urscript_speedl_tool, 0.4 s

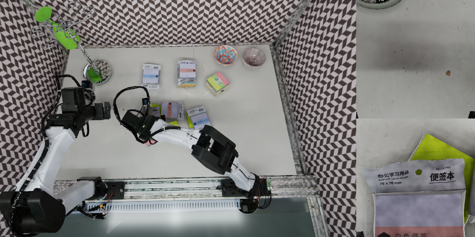R -129 856 291, -6 86 51, 99 0 11, 93. L -337 754 318, -1 83 56, 100 0 2, 94. Camera 891, 0 94 34, 100 0 0

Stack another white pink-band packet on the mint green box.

speedl(in_tool([-0.003, -0.002, -0.002, -0.01, 0.01, -0.01]), a=5) # right
rq_move(1) # right
speedl(in_tool([0.000, 0.000, 0.000, 0.00, 0.00, 0.00]), a=5) # left
rq_move(0) # left
